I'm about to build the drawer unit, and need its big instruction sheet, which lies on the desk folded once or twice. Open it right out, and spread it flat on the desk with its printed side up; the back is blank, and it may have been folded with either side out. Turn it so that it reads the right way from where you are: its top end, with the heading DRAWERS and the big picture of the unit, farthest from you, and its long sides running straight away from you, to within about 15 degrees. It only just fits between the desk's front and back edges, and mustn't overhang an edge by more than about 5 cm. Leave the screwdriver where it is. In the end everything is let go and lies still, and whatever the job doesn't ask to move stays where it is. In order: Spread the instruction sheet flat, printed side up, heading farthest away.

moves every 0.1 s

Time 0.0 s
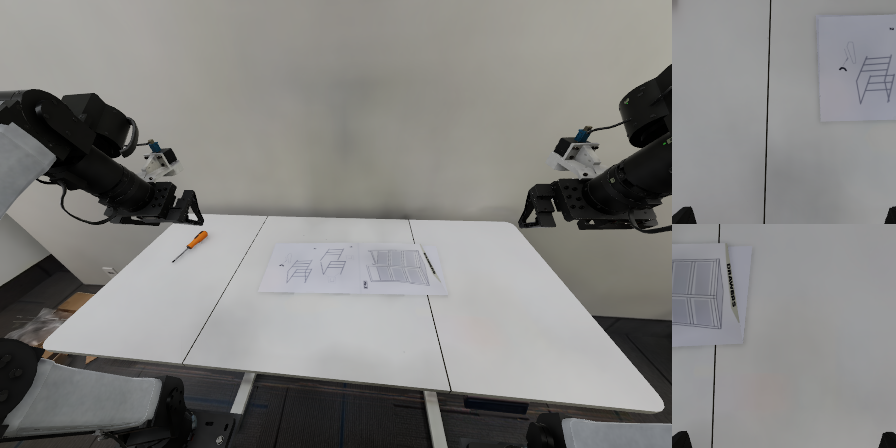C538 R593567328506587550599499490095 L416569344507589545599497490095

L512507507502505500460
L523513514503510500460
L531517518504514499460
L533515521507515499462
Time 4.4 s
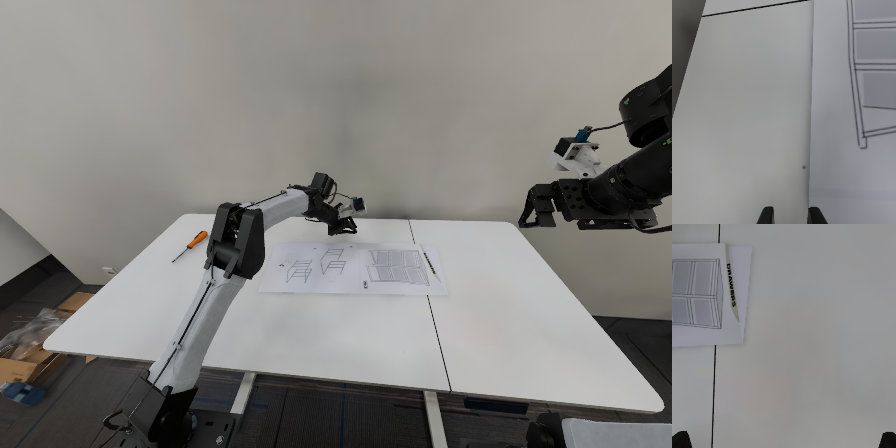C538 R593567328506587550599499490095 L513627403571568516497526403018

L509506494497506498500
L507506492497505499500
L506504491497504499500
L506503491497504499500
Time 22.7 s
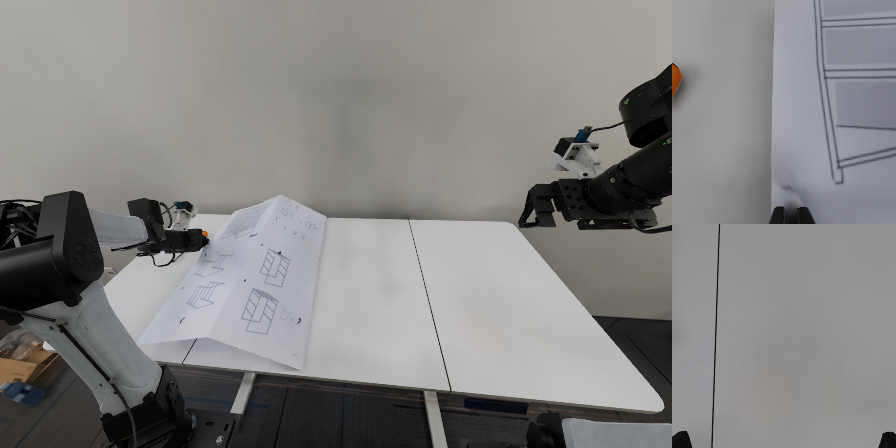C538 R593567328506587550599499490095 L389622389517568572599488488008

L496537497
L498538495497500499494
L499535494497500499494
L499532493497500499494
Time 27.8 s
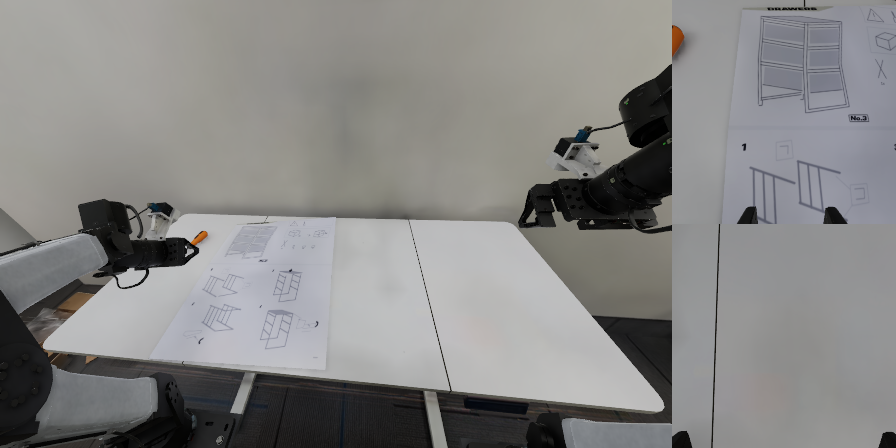C538 R593567328506587550599499490095 L399604359515567572599489490034

L520489459497501499500
L520490461497501499500
L516496470496501499500
L514498474496501499500
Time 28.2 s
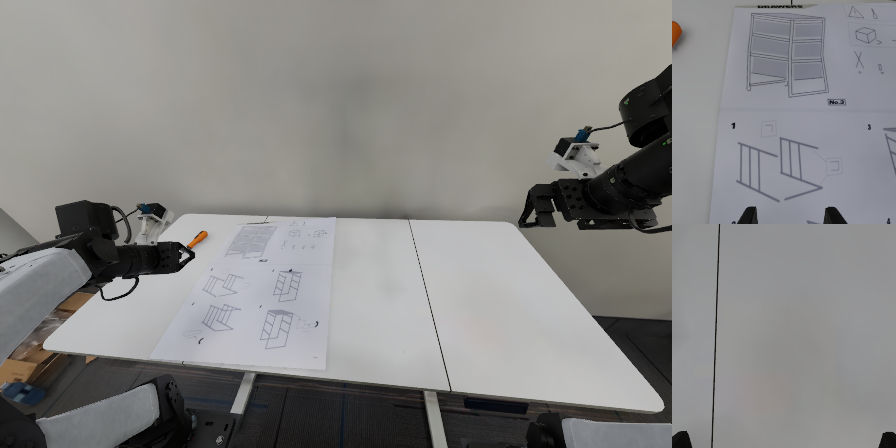C538 R593567328506587550599499490095 L404598349514567573599490490034

L512501477496501498500
L512499477497501499500
L511498479
L510499482
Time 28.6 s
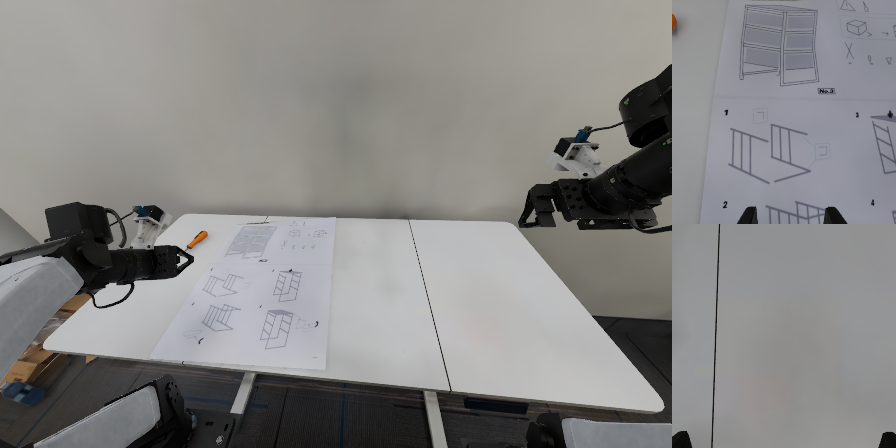C538 R593567328506587550599499490095 L407596344514568572599489490034

L508501484
L507502486
L507501487
L507500487
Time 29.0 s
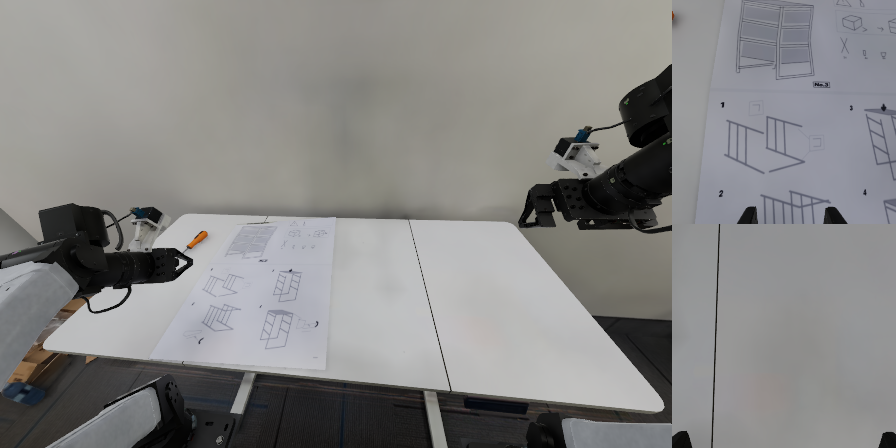C538 R593567328506587550599499490095 L408596341515568572599489490034

L507500488
L506501491
L504501493
L503502495
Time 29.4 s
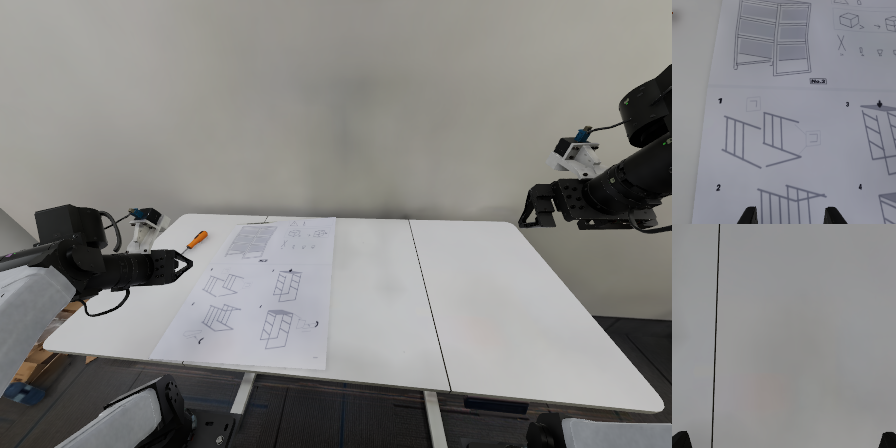C538 R593567328506587550599499490095 L409595339515568571599489490034

L503502495
L503501496
L503501496
L502501496
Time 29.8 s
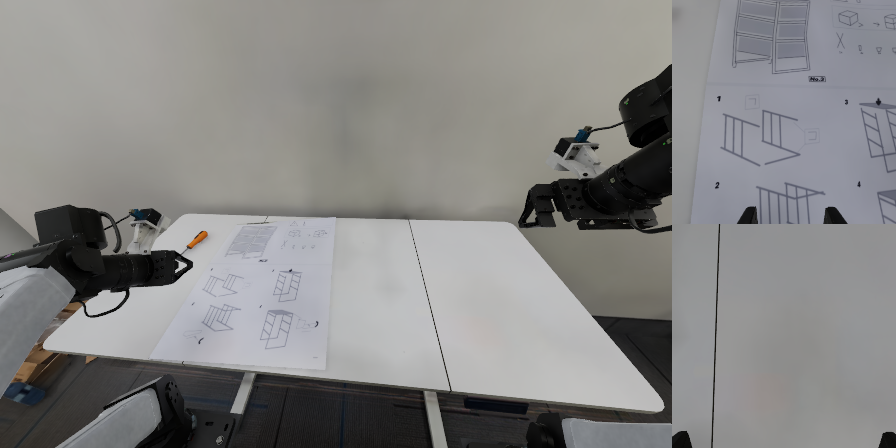C538 R593567328506587550599499490095 L409595339515569571599489490034

L502501497
L501502498
hold
hold
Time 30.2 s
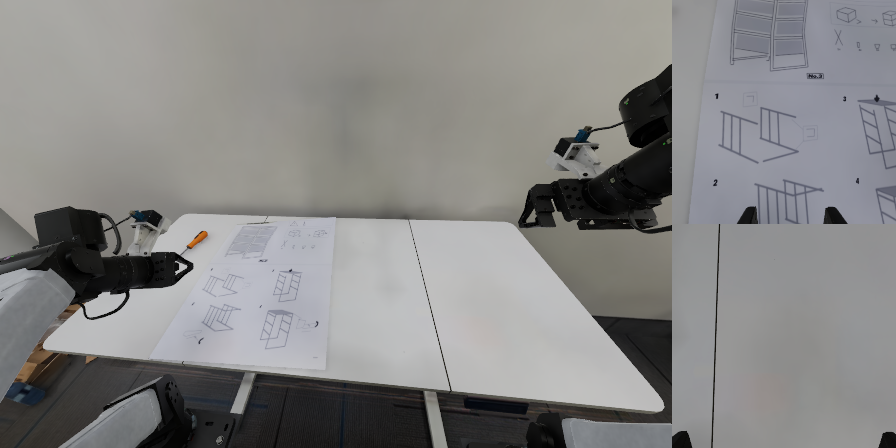C538 R593567328506587550599499490095 L409596338516569571599489489034

hold
hold
hold
hold
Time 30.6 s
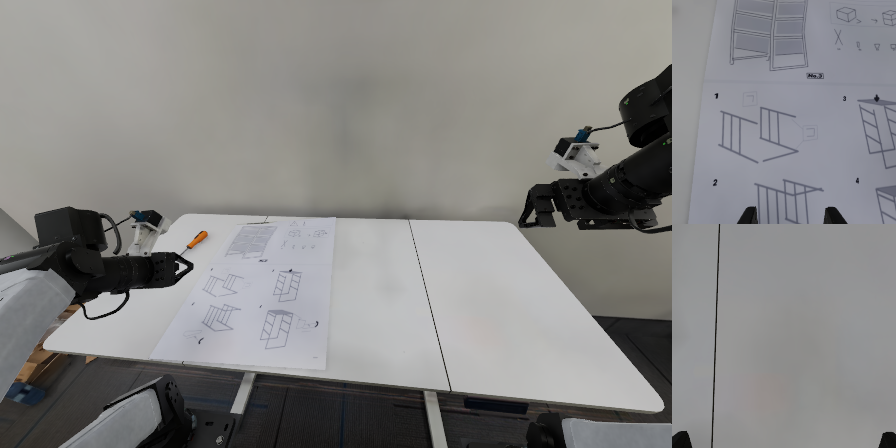C538 R593567328506587550599499490095 L409596338516569571599489489034

hold
hold
hold
hold
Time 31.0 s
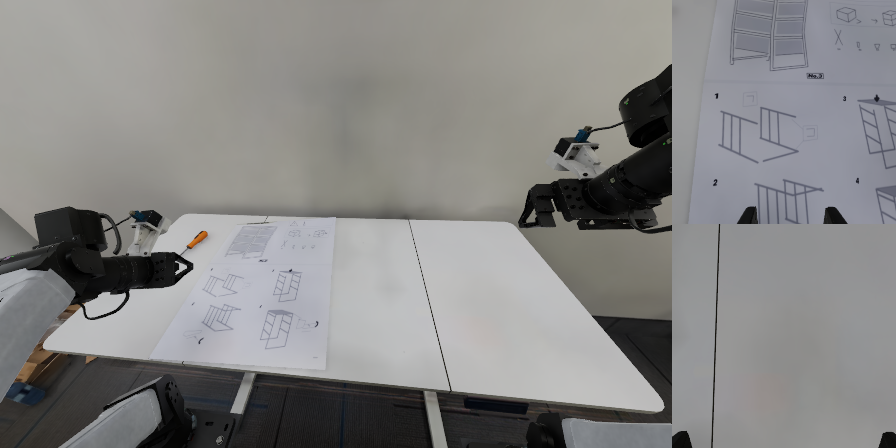C538 R593567328506587550599499490095 L409596338516569571599489489034

hold
hold
hold
hold
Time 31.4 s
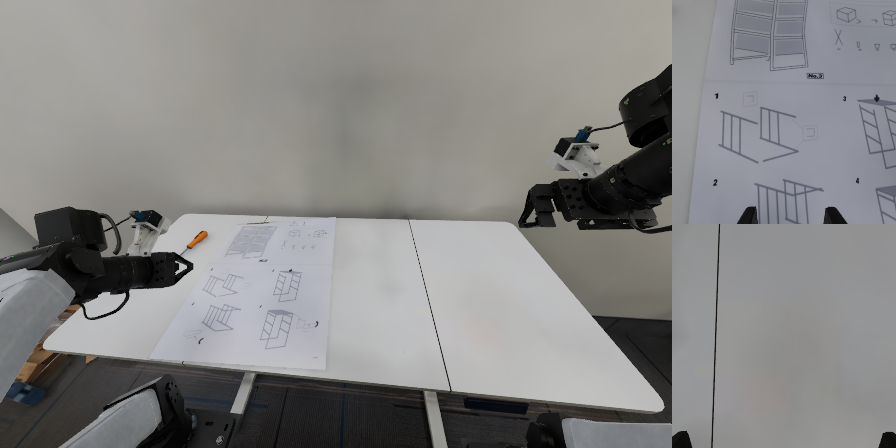C538 R593567328506587550599499490095 L409596338516569571599489489034

done
